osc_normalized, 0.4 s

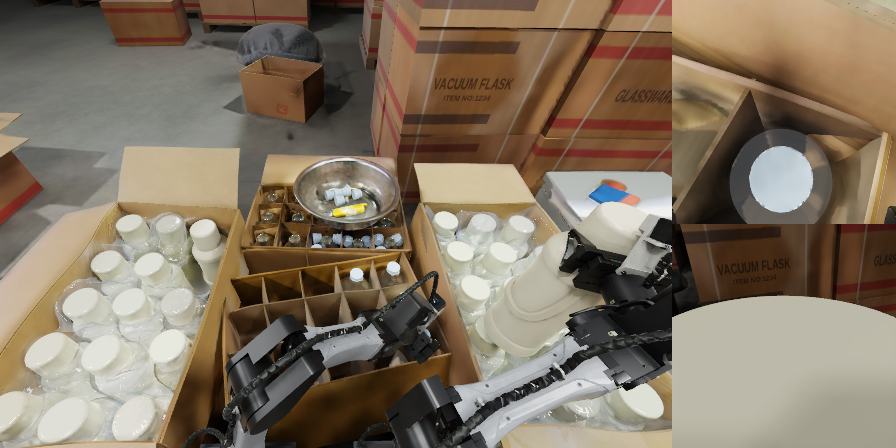R 244 -468 769, 96 -29 -3, -29 -96 -5, 87. L 261 -245 401, 35 -60 -72, -86 -52 2, 92. Camera -80 -5 1142, 70 -3 -71, -2 -100 2

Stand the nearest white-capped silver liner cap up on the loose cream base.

[-0.003, -0.003, 0.000, 0.004, -0.006, -0.014, -0.01, 0.001, 0.003, -0.005, -0.002, -0.003, 0.004, -1.00]
